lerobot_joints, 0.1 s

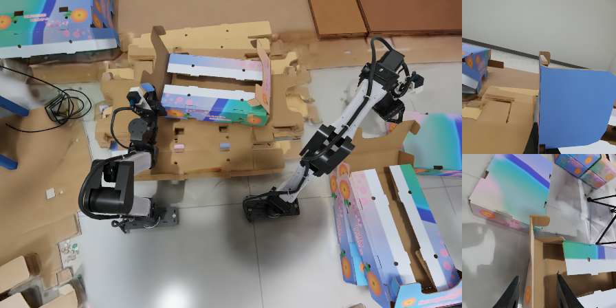R joints -44 108 115 -72 47 20, 216 -611 292, -30 -72 -63, -88 -5 48, 36. L joints -8 84 24 68 -2 -14, 406 178 245, 98 -11 15, -14 -96 25, 3. Camera -151 -29 1017, 36 -6 -93, -8 -100 3
{"right_j1.pos": -44.1, "right_j2.pos": 108.4, "right_j3.pos": 114.7, "right_j4.pos": -71.8, "right_j5.pos": 46.9, "right_j6.pos": 19.9, "right_grip.pos": 39, "left_j1.pos": -8.1, "left_j2.pos": 84.3, "left_j3.pos": 24.1, "left_j4.pos": 68.5, "left_j5.pos": -1.5, "left_j6.pos": -14.1, "left_grip.pos": 3}

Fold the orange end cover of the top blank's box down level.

{"right_j1.pos": -43.7, "right_j2.pos": 109.1, "right_j3.pos": 111.8, "right_j4.pos": -69.0, "right_j5.pos": 48.2, "right_j6.pos": 19.0, "right_grip.pos": 38, "left_j1.pos": -8.1, "left_j2.pos": 84.3, "left_j3.pos": 24.1, "left_j4.pos": 68.5, "left_j5.pos": -1.5, "left_j6.pos": -14.1, "left_grip.pos": 0}
